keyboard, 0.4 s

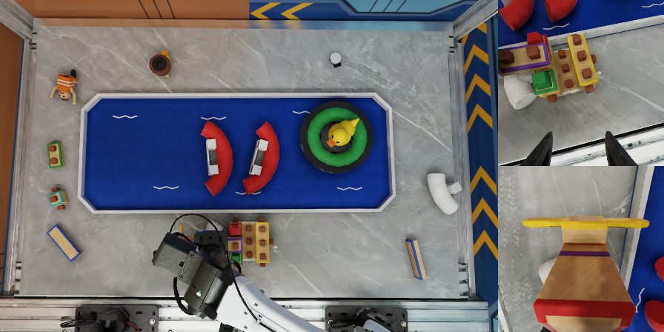R -79 770 -109, -9 99 10, -1 -10 99, 31. L 8 759 -221, 15 75 64, 97 0 -23, 52. Camera 860, 1 100 10, 100 -1 0

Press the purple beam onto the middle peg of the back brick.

R> f8 s1 k1 x31 L> d1 r1
